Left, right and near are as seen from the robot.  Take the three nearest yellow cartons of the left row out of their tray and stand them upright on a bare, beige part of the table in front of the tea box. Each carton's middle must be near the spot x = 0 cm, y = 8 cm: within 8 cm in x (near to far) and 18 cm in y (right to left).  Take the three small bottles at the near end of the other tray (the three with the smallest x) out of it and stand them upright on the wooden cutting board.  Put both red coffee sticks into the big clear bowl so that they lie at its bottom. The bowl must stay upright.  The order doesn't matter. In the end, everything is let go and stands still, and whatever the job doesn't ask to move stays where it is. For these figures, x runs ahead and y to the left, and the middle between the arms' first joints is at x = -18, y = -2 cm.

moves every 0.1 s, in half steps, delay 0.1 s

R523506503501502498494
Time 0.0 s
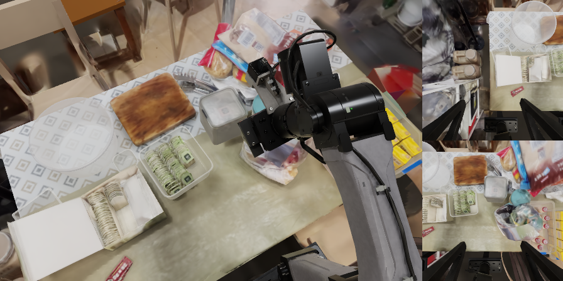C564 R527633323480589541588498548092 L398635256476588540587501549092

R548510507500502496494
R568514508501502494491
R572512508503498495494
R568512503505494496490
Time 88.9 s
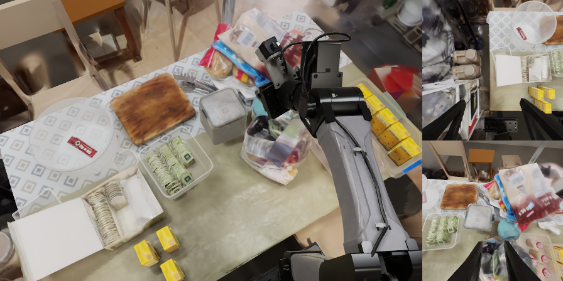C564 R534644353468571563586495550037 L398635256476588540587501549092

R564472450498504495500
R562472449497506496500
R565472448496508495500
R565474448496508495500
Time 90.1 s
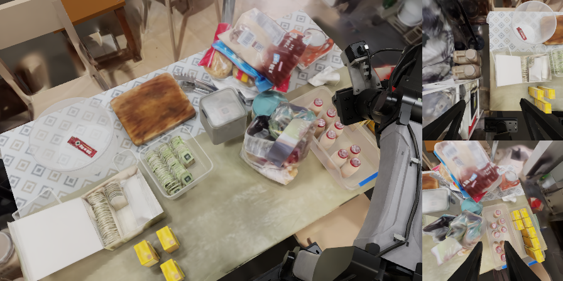C564 R575640344496576565596486523037 L398635256476588540587501549092

R546558445491500495500
R532558451493496496500
R524548456503490495500
R518540464513484493500
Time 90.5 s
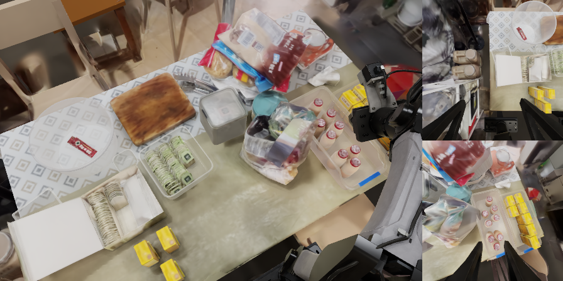C564 R586650338501581559597485519037 L398635256476588540587501549092

R518548460514482494500
R517546462518482491500
R503520477520482492500
R501520480520480492500
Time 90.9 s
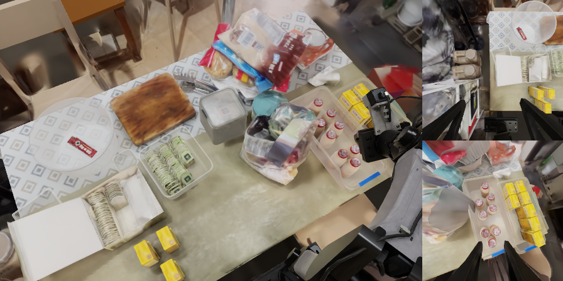C564 R593663331500581559597485521037 L398635256476588540587501549092

R503524481519480494500
R504536475515482497500
R494524481513484497500
R487522491510484503500
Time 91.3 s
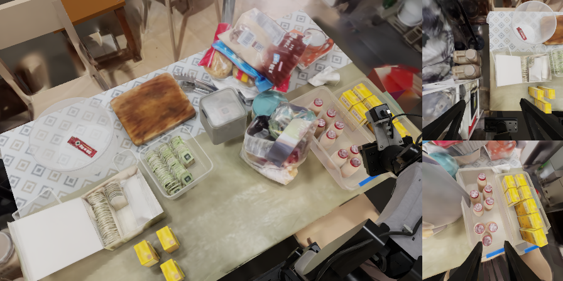C564 R597669328500578562595481524037 L398635256476588540587501549092

R482526495505486507500
R481536493503490513500
R479536492500492513500
R478530491501492512500
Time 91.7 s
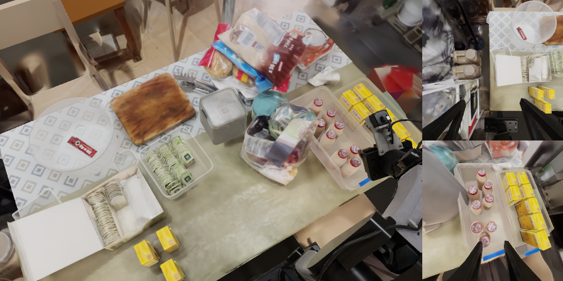C564 R599674328498578563595481526037 L398635256476588540587501549092

R478522491502492510500
R478520491501492512500
R476522490501492512500
R476522490501494512500
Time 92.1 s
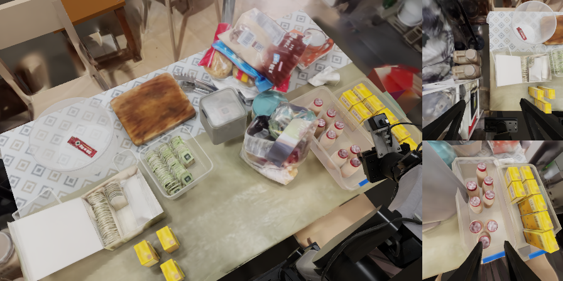C564 R600677327496579562595483527037 L398635256476588540587501549092

R476516490501494512500
R473512491503494511500
R473508491503494511500
R473504491504494509500
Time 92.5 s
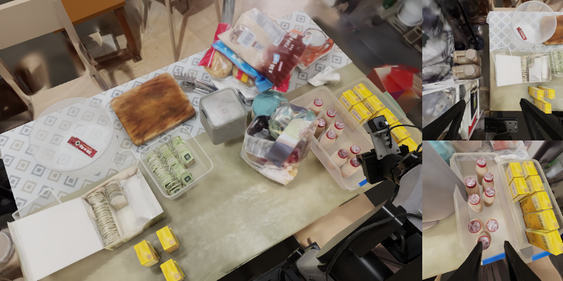C564 R600679327495579561595485528037 L398635256476588540587501549092

R473504491502494510500
R473504491502494510500
R475502492503494508500
R479500492501496507500
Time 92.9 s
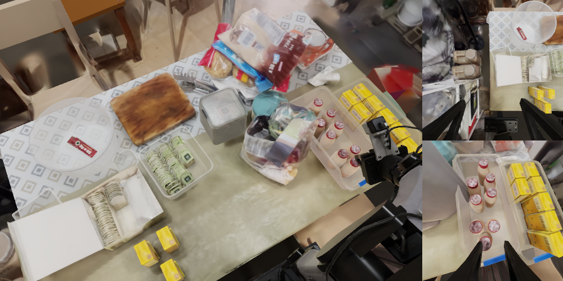C564 R599680327492578562595486529037 L398635256476588540587501549092

R486498493
R489494495
R491494495
R496494495
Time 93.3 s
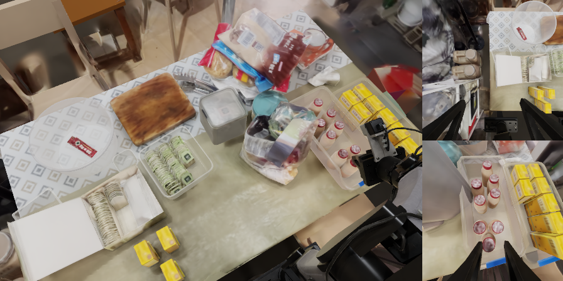C564 R598680327490577563595487530037 L398635256476588540587501549092

R497494496
R498496499
hold
hold
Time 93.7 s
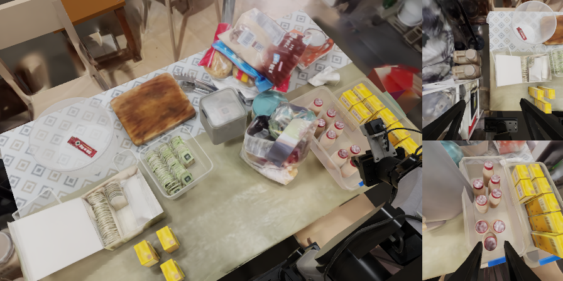C564 R597680326490577563595488530037 L398635256476588540587501549092

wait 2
R500516500495502504500
R500528500494502508500
R501532498491502509500
R499540497490500511500
R499546497489500512500
R499546497489500512500
R498538499490502511500
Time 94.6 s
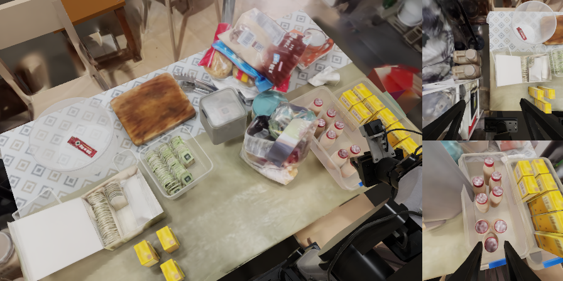C564 R597682326488578561595491530037 L398635256476588540587501549092

R499536497491502509500
R499536497490502511500
R499542497490500511500
R497542496490500511500
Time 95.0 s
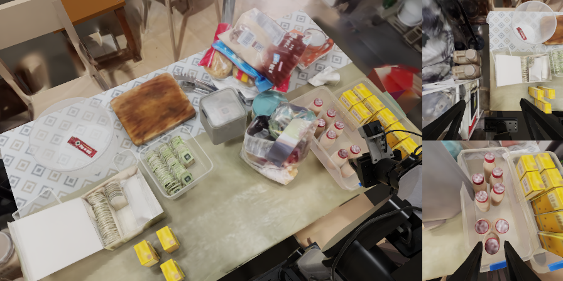C564 R597685326486579559595494531037 L398635256476588540587501549092

R499534497491500509500
R499526497494502508500
R498524499495502506500
R499524497495502506500
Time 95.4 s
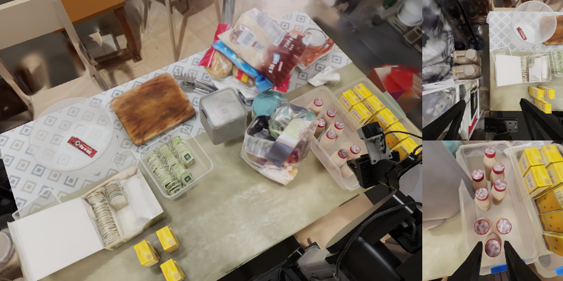C564 R596686326485580558595496531037 L398635256476588540587501549092

R499524497495500506500
R500522500495500506500
R500520500495502504500
R502510501
hold
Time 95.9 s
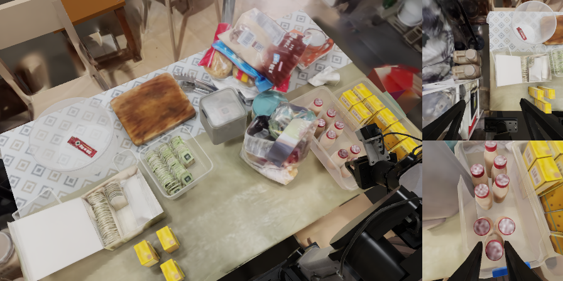C564 R596689326483581556595499531037 L398635256476588540587501549092

hold
hold
R501502498497500501493
R501502498497500501493
R503502499498500499486
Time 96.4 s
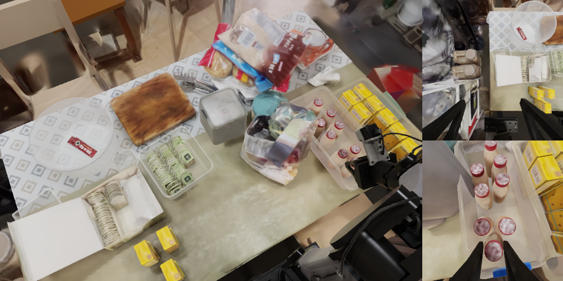C564 R596689326482581556595500530034 L398635256476588540587501549092

R504500502501500498486
R504500502501500498486
R503500499500500500493
R502500501498500499493
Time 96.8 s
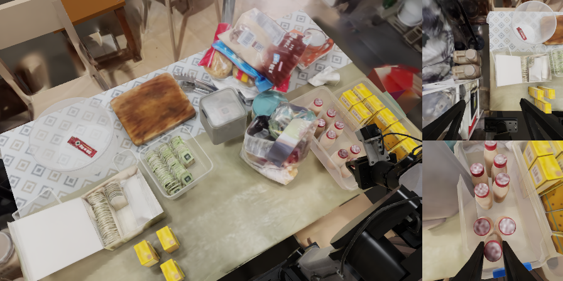C564 R596689326482581556595500530031 L398635256476588540587501549092

R502480496498500499493
R503458490
R505426489
R504398488
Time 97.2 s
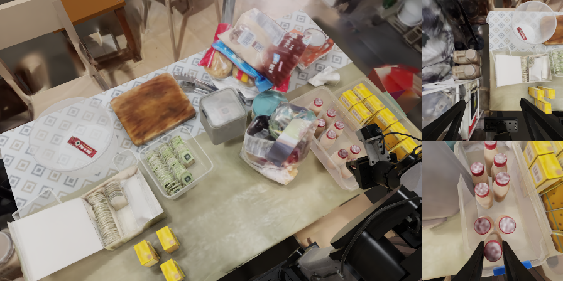C564 R596687325482582554595502530031 L398635256476588540587501549092

R501378489505498496490
R494368486506498496490
R488368485506498496490
R481372484
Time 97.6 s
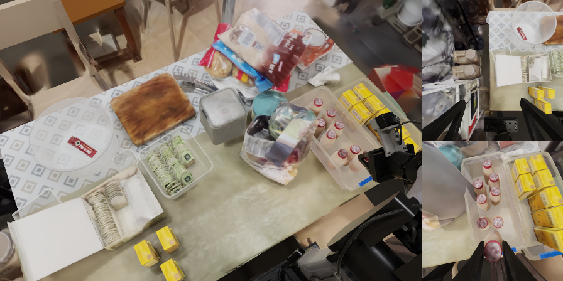C564 R599674325483582555596500529031 L398635256476588540587501549092

R473374491504498497490
R467372499505500496490
R457368514506504492490
R444364525510506489490
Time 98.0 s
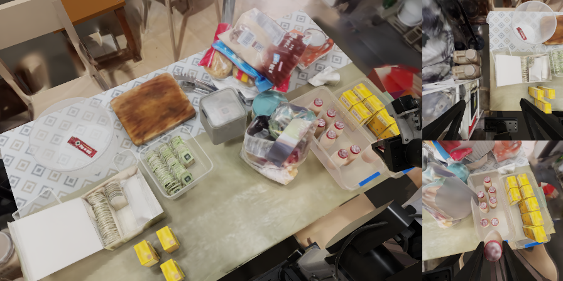C564 R599658326485582556596498528031 L398635256476588540587501549092

R435366539511510488490
R437370544512514486490
R437380544512516486490
R440390543512518486490
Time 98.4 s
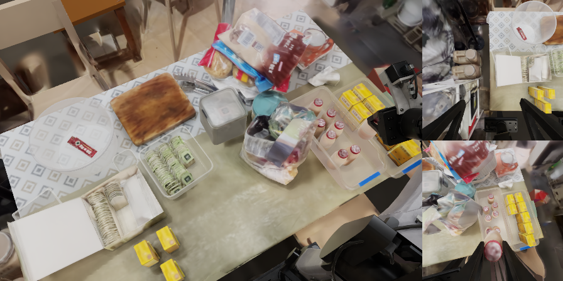C564 R590642335490581558596492528031 L398635256476588540587501549092

R439404536511516488490
R439416532512512490490
R456436520511510492490
R454450519509506496490
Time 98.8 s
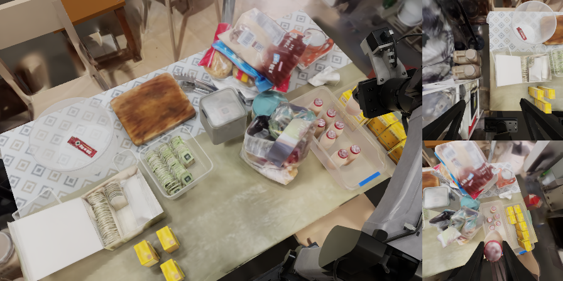C564 R577629343495579561596487525031 L398635256476588540587501549092

R446456522509502496490
R446456522509500496490
R439462523510496498490
R435470521510494498490
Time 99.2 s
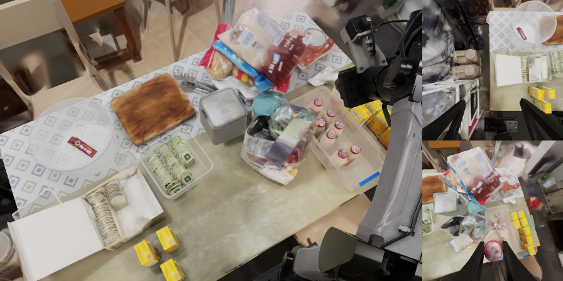C564 R568627346494579561595486528031 L398635256476588540587501549092

R434474520509492500490
R428474522511488501490
R427476524511488501490
R426474525513488502490
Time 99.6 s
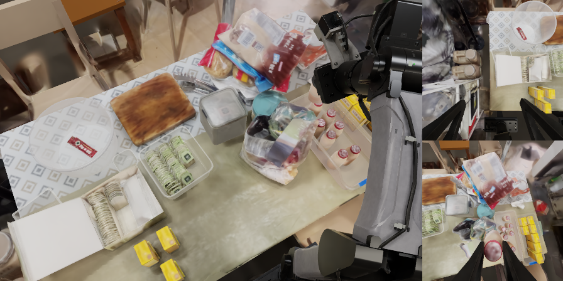C564 R556627348488580558593489535031 L398635256476588540587501549092

R424476526513488502490
R425476529514490503490
R427474533516490504490
R425476533519492503490
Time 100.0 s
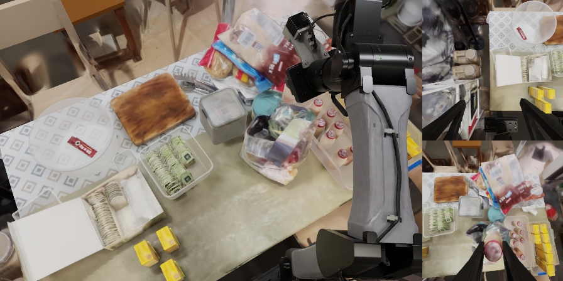C564 R541630349480582554589493545031 L398635256476588540587501549092

R423478537519494503490
R423480537519494503490
R423490537516496504490
R424496540516498504490
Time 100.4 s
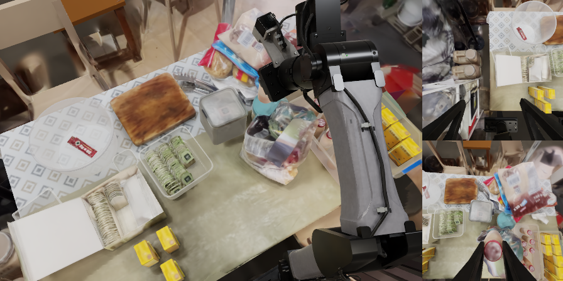C564 R528632351475582552586494551031 L398635256476588540587501549092

R423498537516500504490
R419502535516500504490
R419504535515502505490
R418504537517504506490
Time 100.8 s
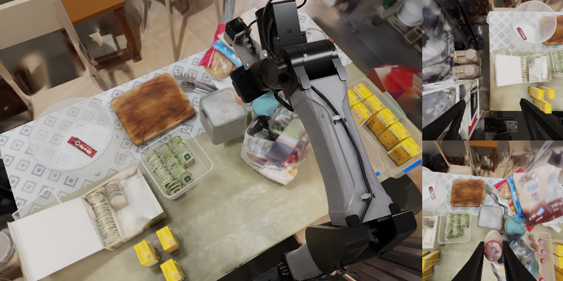C564 R514636352473583549584495555031 L398635256476588540587501549092

R442494535517506506490
R442496535517506506490
R436496537517506506490
R419504535517504506490
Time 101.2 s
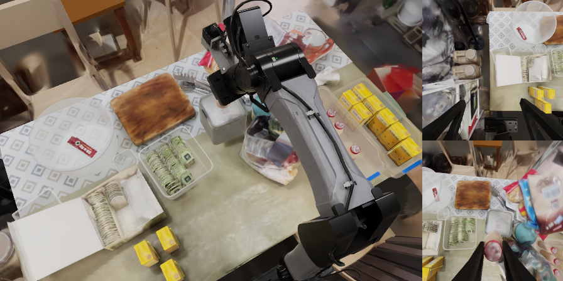C564 R506640353472583549584496555031 L398635256476588540587501549092

R432500533515504505490
R432498533517504506490
R431496534517506506490
R417498534518504509490
